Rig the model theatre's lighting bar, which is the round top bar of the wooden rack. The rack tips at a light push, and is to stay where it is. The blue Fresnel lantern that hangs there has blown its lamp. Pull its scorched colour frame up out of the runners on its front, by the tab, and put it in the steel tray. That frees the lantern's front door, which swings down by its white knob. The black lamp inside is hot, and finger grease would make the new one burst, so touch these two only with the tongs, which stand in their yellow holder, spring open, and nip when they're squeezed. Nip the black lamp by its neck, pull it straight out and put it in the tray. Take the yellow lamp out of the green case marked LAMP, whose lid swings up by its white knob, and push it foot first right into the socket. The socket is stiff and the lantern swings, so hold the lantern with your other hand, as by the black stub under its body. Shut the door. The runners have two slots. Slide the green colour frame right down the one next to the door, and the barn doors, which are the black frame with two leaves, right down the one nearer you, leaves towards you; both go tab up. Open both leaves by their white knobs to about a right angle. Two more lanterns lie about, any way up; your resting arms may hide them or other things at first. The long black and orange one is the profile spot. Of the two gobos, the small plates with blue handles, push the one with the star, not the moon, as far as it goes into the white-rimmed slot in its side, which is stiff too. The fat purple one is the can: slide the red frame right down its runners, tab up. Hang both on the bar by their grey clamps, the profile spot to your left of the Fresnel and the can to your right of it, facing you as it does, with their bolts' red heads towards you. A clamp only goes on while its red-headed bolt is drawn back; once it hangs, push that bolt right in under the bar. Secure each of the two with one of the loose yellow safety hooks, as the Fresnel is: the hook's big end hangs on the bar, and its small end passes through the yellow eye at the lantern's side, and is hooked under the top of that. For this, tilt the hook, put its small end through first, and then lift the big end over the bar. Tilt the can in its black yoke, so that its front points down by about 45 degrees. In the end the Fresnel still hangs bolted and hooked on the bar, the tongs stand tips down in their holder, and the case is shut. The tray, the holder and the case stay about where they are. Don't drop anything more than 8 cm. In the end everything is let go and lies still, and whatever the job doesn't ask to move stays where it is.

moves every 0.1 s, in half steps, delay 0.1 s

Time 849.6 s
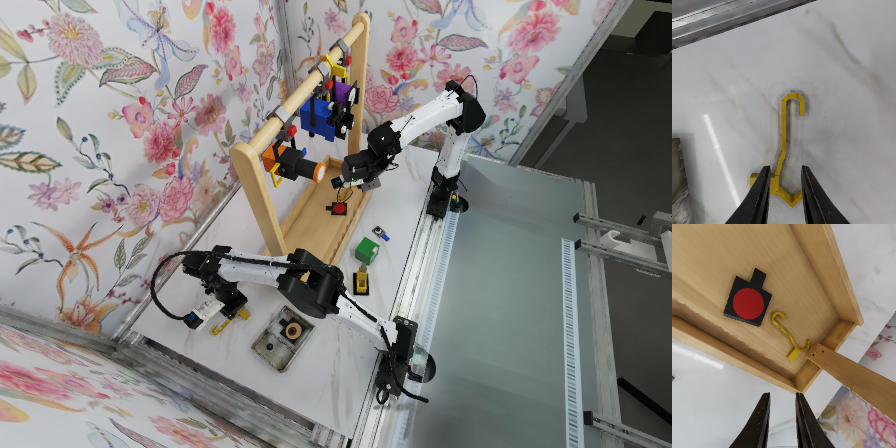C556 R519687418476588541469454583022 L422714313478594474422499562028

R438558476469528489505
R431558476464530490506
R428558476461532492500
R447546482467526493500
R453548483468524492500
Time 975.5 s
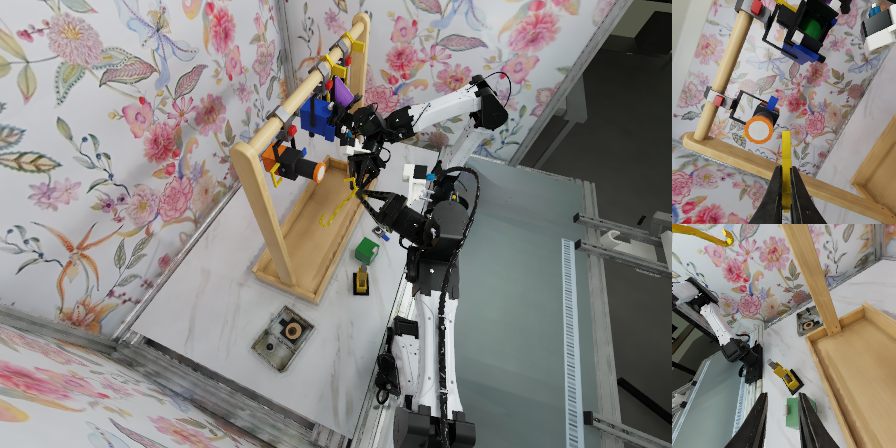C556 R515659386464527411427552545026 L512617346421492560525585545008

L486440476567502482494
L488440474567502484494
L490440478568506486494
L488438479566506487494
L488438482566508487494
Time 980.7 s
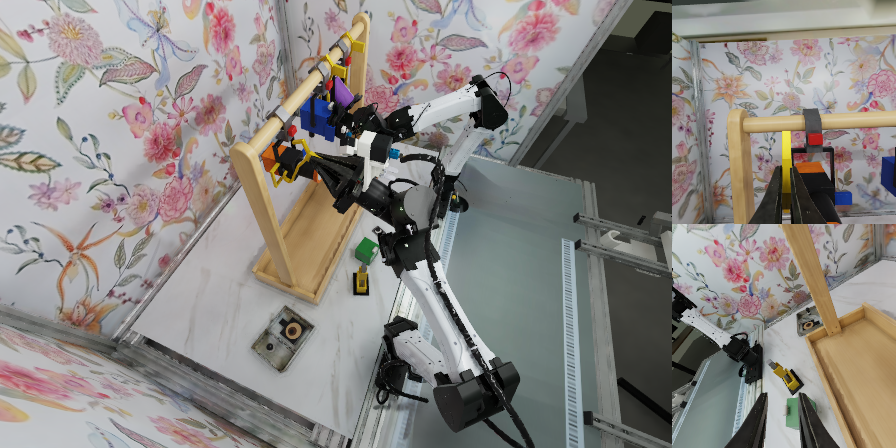C556 R515659386464527411427552545026 L490590343416460537540503592008

L488502501507506500494
L493504504504506499494
L497506507
L500506507
L499508506
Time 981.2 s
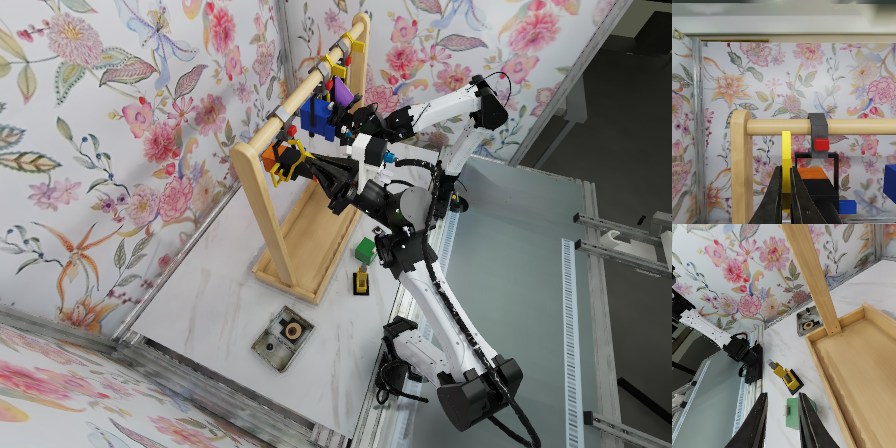C556 R515659386464527411427552545026 L489590343417459537542499591008

L499508506
L498508504
L498508504
L498508504
L498508504
L498508504
L498508504
L498508504
L498508504
L498508504
L498508504
L499504503
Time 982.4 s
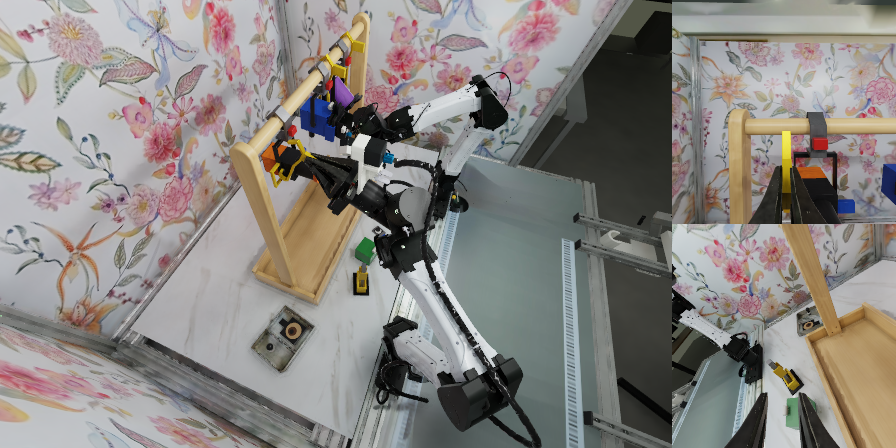C556 R515659386464527411427552545026 L488590343417459538542500591008

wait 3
L497500502
L493500504
L489500505
L489498505
L489494505
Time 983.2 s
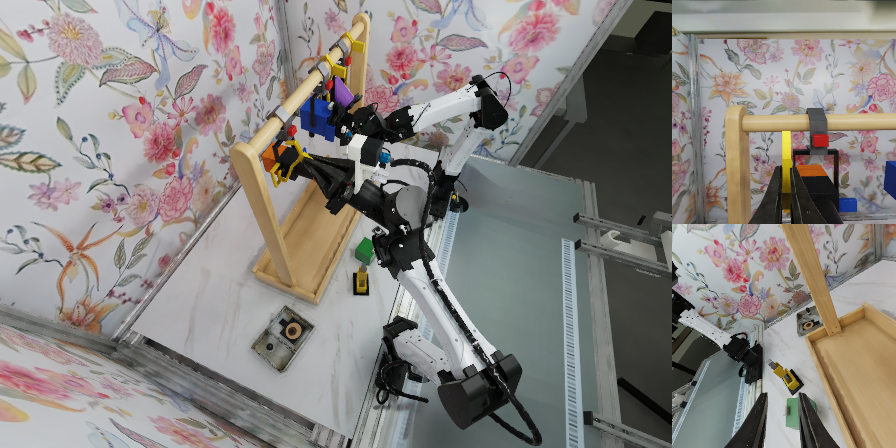C556 R515659386464527411427552545026 L487592344417460538542500591008

L491492504
L491488501
L493484500
L491482501
L491480501505500504494
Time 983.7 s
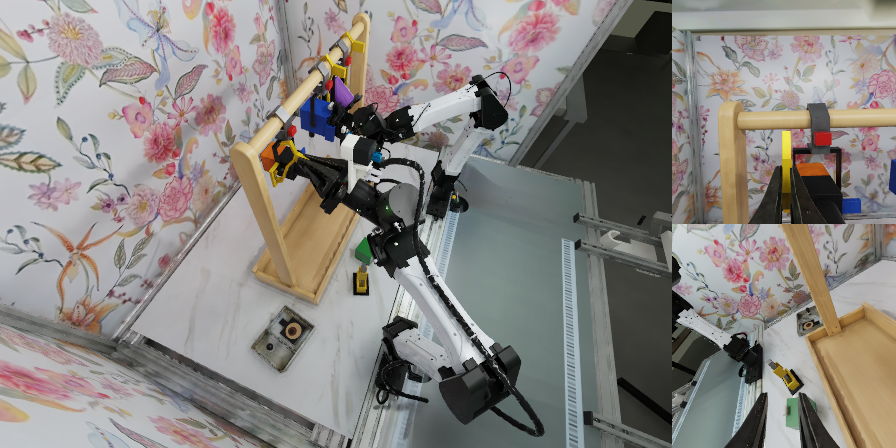C556 R515659386464527411427552545026 L484593346417460539542501591008

L491480501505500504494
L492478498506500506494
L495478496508500504494
L498478494507500503494
L503480493507500503494
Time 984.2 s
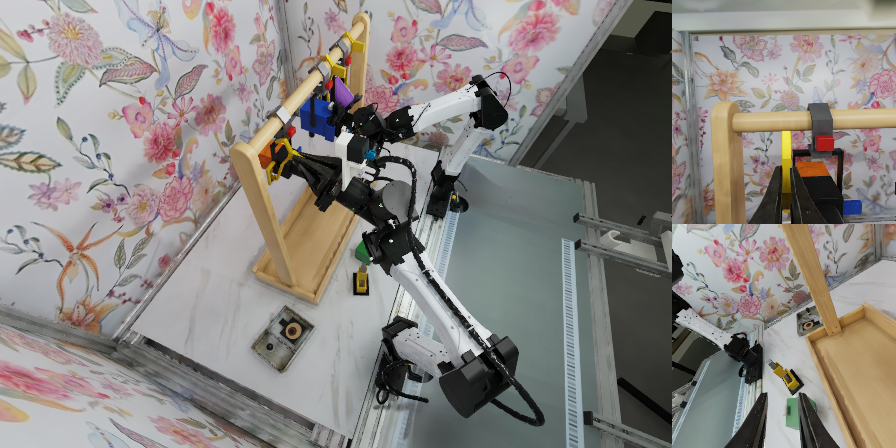C556 R515659386464527411427552545026 L482593347417460539542502591008

L503480493507498503494
L503480493507498503494
L503480493507498503494
L504480492507498503494
L503480491507498503494
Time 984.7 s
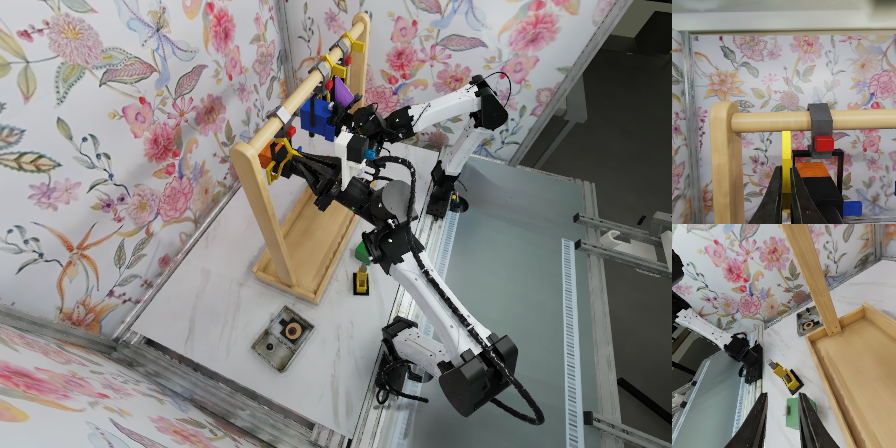C556 R515659386464527411427552545026 L482593347417459539542501591008

L503480491506498501494
L503480491506498501494
L503482491
L502486492
L503488493
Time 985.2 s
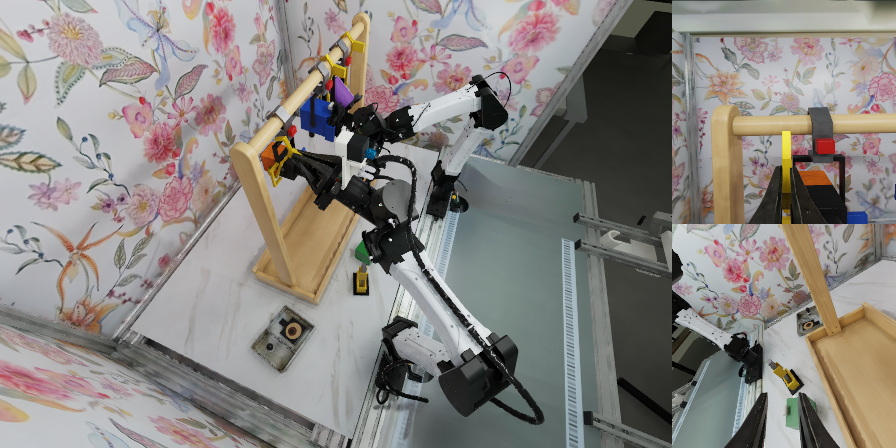C556 R515659386464527411427552545026 L482592347417459539542501591008

L503488493
L503488493
L502488492
L502488492
L502488492
L503488493
L503488493
L503488493
L500490493
L500490493
L501492494
L502492496
L504486495
L503480493
L503476493502498499494
L501478494499498496494
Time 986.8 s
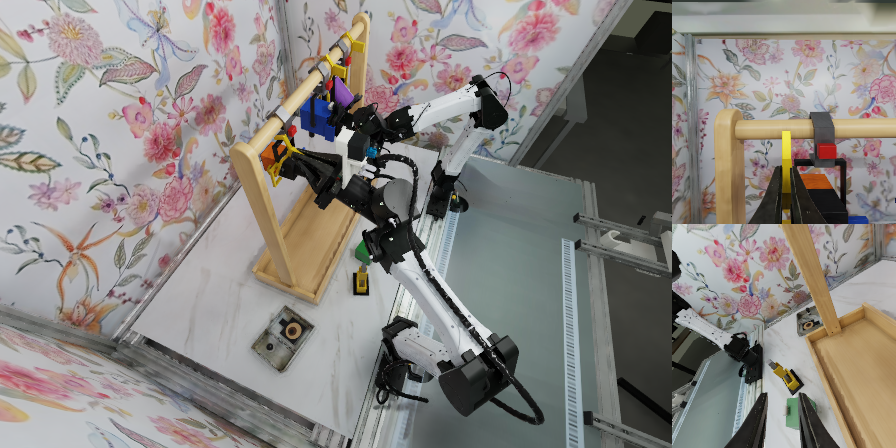C556 R515659386464527411427552545026 L482590346417458538542500591008

L496484498496498491494
L494488502494500487494
L492494503493500483494
L492498503492500481494
L491500504492498481494
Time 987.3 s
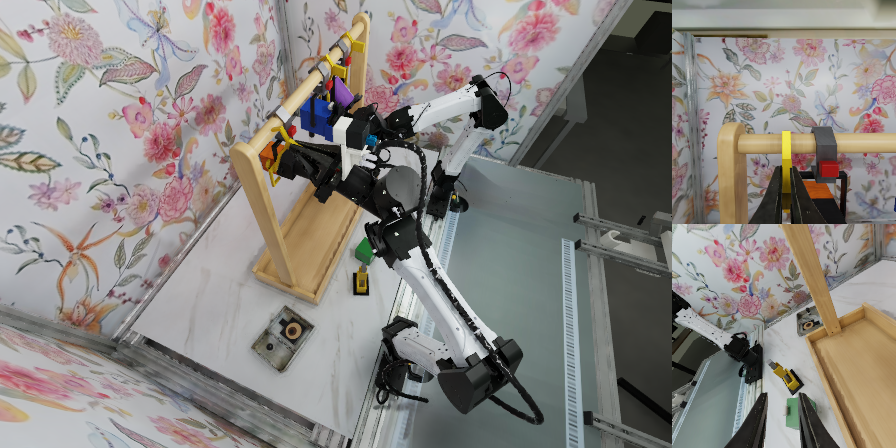C556 R515659386464527411427552545026 L482585346415463538542499591008

L491502504489498481494
L490504507489498481494
L492504506489500481494
L492502503491500479494
L492502503492500481494
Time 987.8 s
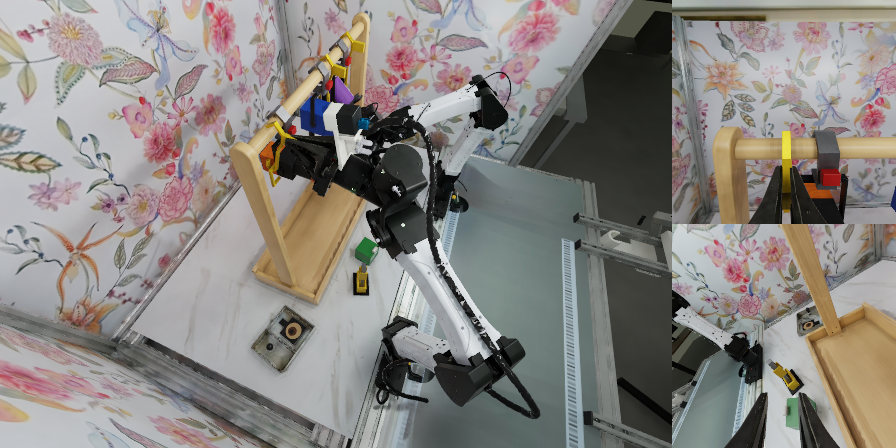C556 R515659386464527411427552545026 L480583347412474540542500591008

L491504501492498481494
L489504502492498481494
L489504502492498481494
L489504502492498481494
L488506501492498481494
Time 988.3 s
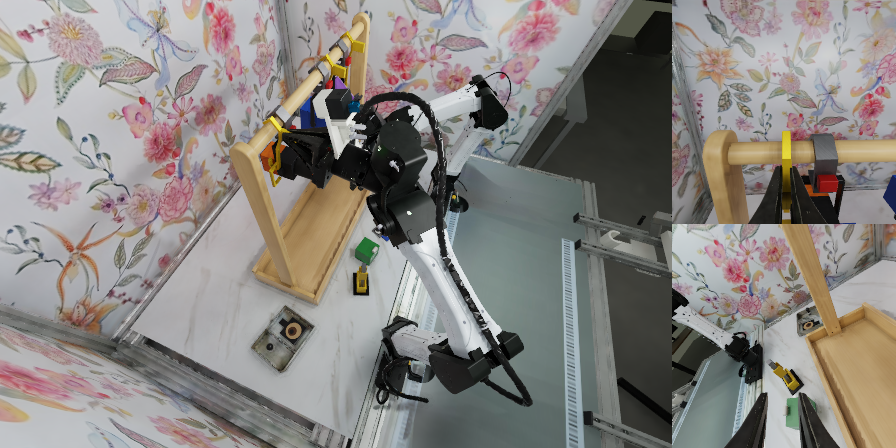C556 R515659386464527411427552545026 L479582349410486542542500591008

L486508497492498481494
L488516496493498483494
L490522499493498486494
L494520502495500489494
L496512501496500493494
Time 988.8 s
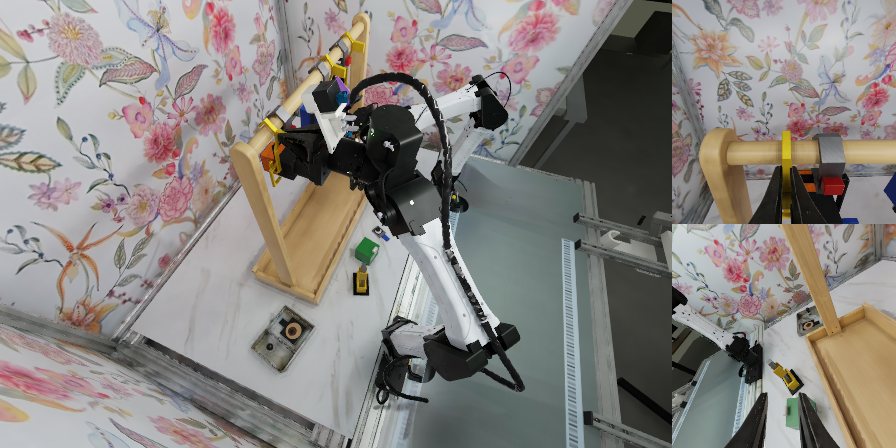C556 R515659386464527411427552545026 L477584349409496541541500591008

L497504499
L499504498
L499504498
L499504498
L499504498
L499504498
L499504498
L499504498
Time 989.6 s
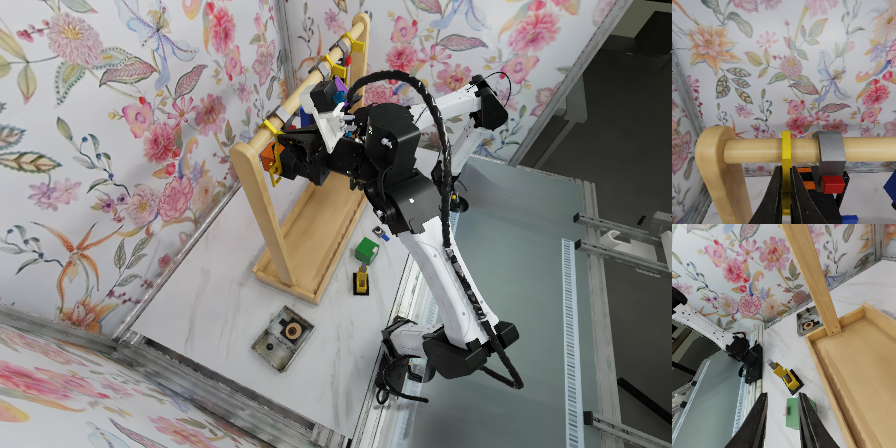C556 R515659386464527411427552545026 L477583349409497542542499591008

L499504498
L499504498
L499504498
L499504498
L499504498
L499504498
L499504498
L499504498
L498504501
L500504500
L500504500
L500504500
L500504500
L500504500
L500504500
L500504500500500500522
L500504500500500500522
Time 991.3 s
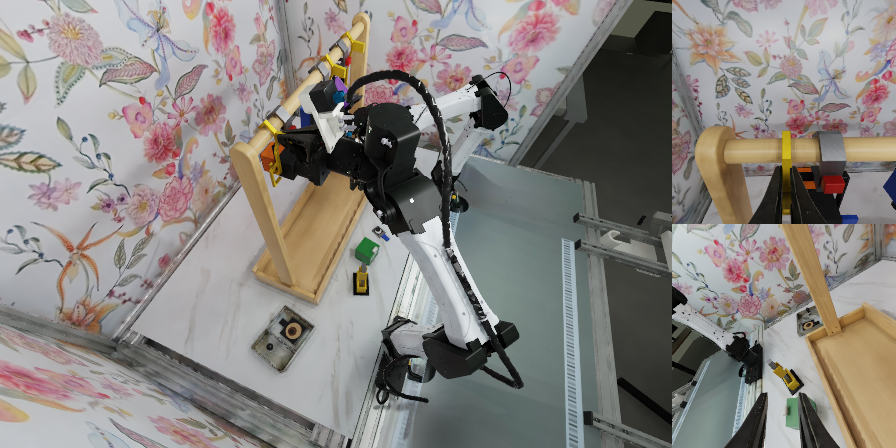C556 R515659386464527411427552545026 L477584349409497542542500591012

L500502500500500500517
L500490500
L502484499508500504500
L502482499511500505500
L519480492511500505500
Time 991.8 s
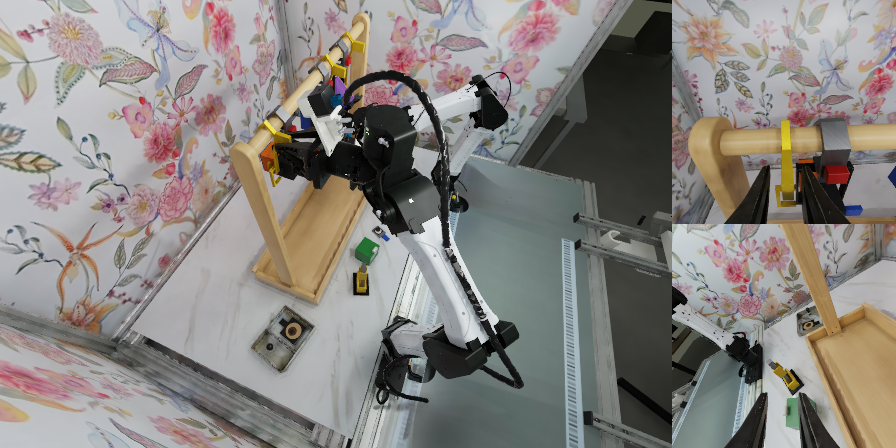C556 R515659386464527411427552545026 L477587349409501542542502591028

L533480485511500505500
L532480483511500505500
L535476481512500507500
L531480482511498505500
L531484489508498504500
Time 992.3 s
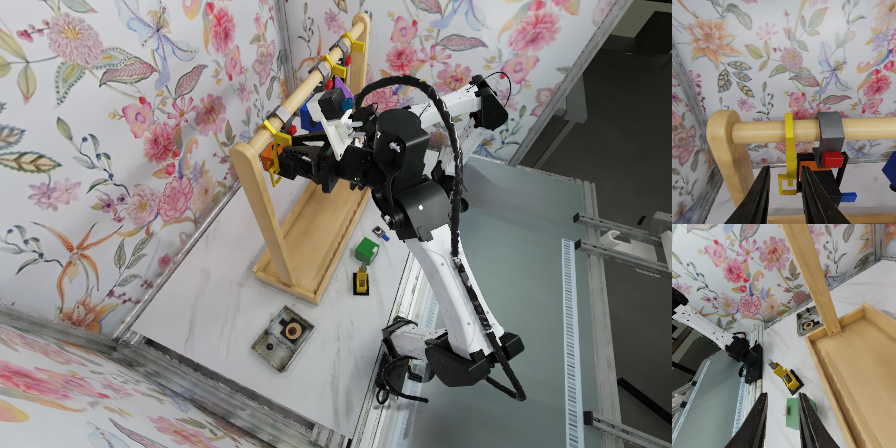C556 R515659386464527411427552545026 L482586346409500542542502591028

L525484491508498504500
L519486489508498504500
L519486489508498504500
L522486490508498504500
L522484490508500504500
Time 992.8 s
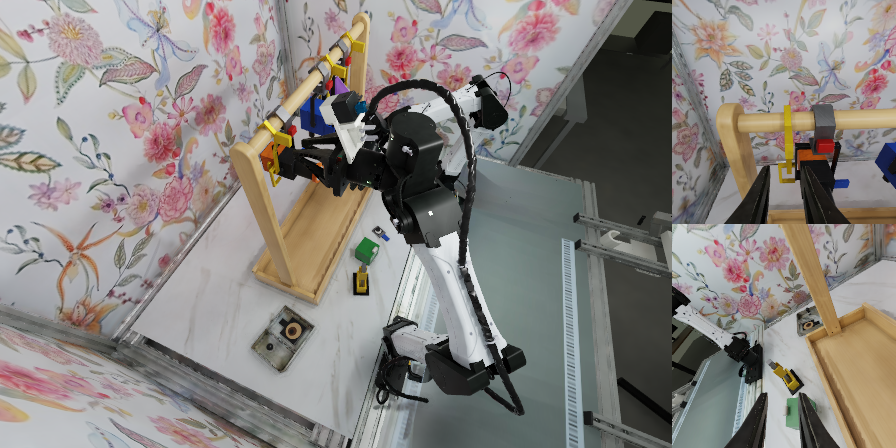C556 R515659386464527411427552545026 L486586344409500542542502591028

L518484491508498504500
L512484492508498504500
L508486497508500504500
L504486499508500504500
L506486501508500504500
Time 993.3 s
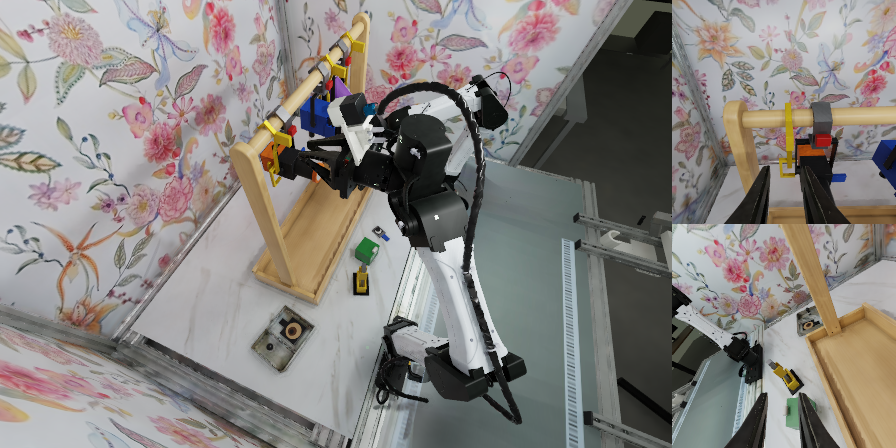C556 R515659386464527411427552545026 L488586343409500541541502591028

L504484499508500504500
L506484501508500504500
L506484501508502504500
L506484501508502504500
L506482501508502504500
L506484501508502504500
L506482501508502504500
L506482501508502504500
L506482501508502504500
L506482501509502503500
L506482501511502505500
L506482501509502503500
L506482501509502503500
L506482501509502503500
L506482501508502504500
L506482501508502504500
L506482501509502503500
L506482501509502503500
L506482501509502503500
L506482501508502504500
L506482501508502504500
L506482501508500504500
L504484499508500504500
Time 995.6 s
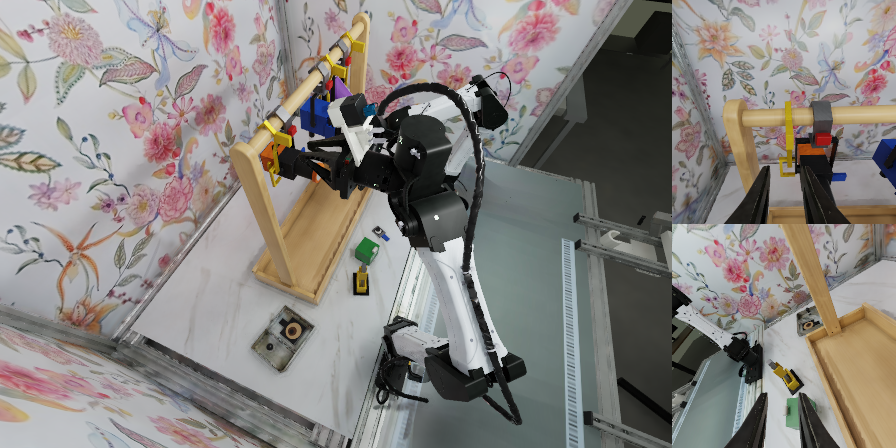C556 R515659386464527411427552545026 L488586343409500541541502591028

L503484501508500504500
L502486499507500503500
L502486499507500503500
L502488499507500503500
L502488499507500503500
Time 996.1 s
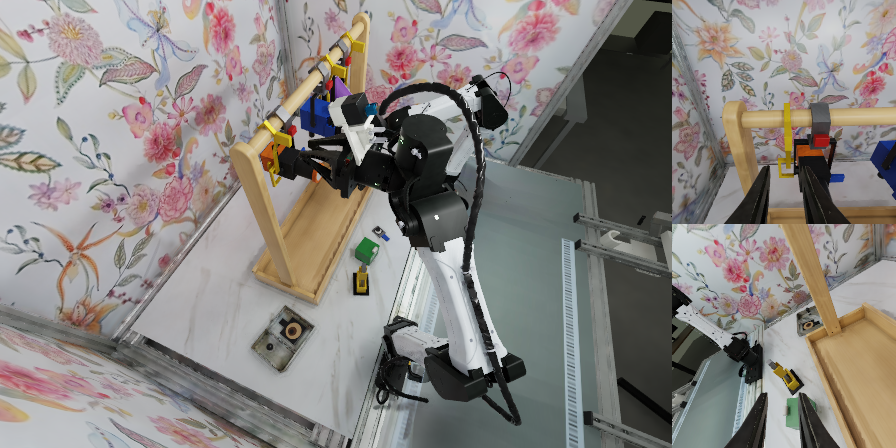C556 R515659386464527411427552545026 L488586343409499541541501591028

L502488499505500504500
L502488499507500503500
L502488499507500503500
L502488499505500504500
L502488499507500503500
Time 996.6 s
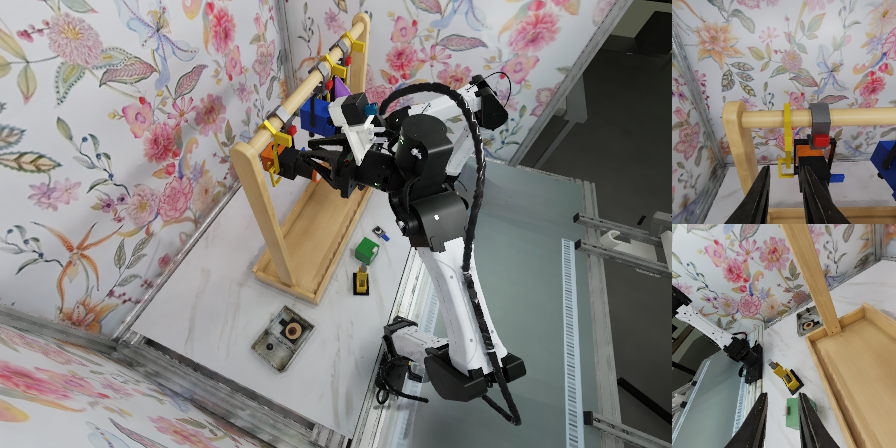C556 R515659386464527411427552545026 L488586343409499541541501591028

L502488499507500503500
L502488499505500504500
L502488499505500504500
L502488499505500504500
L502488499505500504500
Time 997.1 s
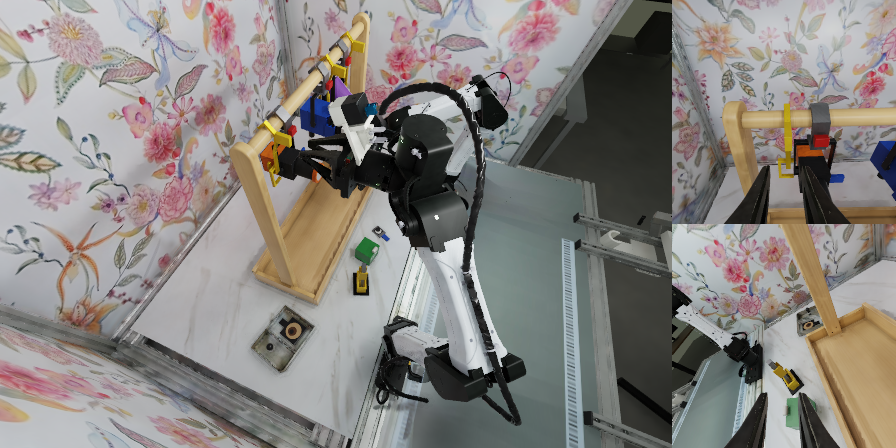C556 R515659386464527411427552545026 L488586343409499541541501591028

done
